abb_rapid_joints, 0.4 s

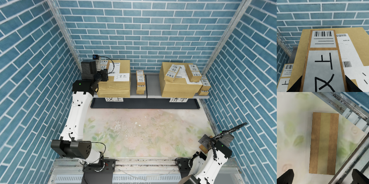R joints -50 31 25 -57 0 2, 99 -419 79, 28 -34 -90, -78 -63 -1, 91. L joints -3 87 105 -42 -3 -1, 448 287 415, 91 -1 -42, -1 -100 0, 55. Camera -103 70 881, 64 -2 -77, -1 -100 2
T_ROB_R: MoveAbsJ [-49.8,30.6,25.1,-57.5,-0.3,1.7], vmax, fine, tool0;
T_ROB_R: g_MoveTo 91.3;
T_ROB_L: MoveAbsJ [-2.9,87.5,104.7,-41.6,-2.7,-1.0], vmax, fine, tool0;
T_ROB_L: g_MoveTo 55.5;

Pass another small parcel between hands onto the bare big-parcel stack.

T_ROB_R: MoveAbsJ [-48.5,31.9,23.8,-53.1,1.3,4.8], vmax, fine, tool0;
T_ROB_R: g_MoveTo 92.2;
T_ROB_L: MoveAbsJ [-2.9,86.6,101.6,-38.3,-2.8,-1.0], vmax, fine, tool0;
T_ROB_L: g_MoveTo 15.4;
